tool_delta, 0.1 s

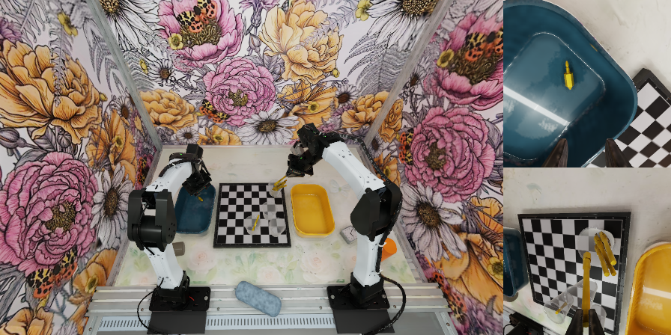R 154 686 534, -42 90 14, 91 42 1, 6. L -208 772 513, 4 98 19, 74 -16 65, 32. Camera 879, 0 77 64, 100 -1 0

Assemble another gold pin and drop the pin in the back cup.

R500500500500500500494 L516489518513510497501
